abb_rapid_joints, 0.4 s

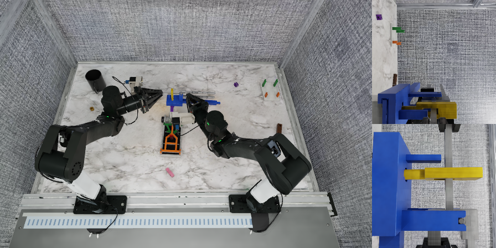R joints 39 90 35 56 10 -89, 368 -44 212, 88 48 1, 0 -1 100, 21. L joints -14 95 45 49 50 -88, 380 72 224, 43 -91 -1, -1 -2 100, 8. Camera -144 -15 923, 48 -2 -87, -1 -100 2
T_ROB_R: MoveAbsJ [39.3,90.4,35.1,55.6,10.4,-89.3], vmax, fine, tool0;
T_ROB_R: g_MoveTo 21.3;
T_ROB_L: MoveAbsJ [-14.3,95.1,44.7,48.9,50.1,-88.2], vmax, fine, tool0;
T_ROB_L: g_MoveTo 8.2;

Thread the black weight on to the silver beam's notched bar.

T_ROB_R: MoveAbsJ [39.4,90.8,35.1,55.9,10.4,-89.3], vmax, fine, tool0;
T_ROB_R: g_MoveTo 0.0;
T_ROB_L: g_MoveTo 7.8;
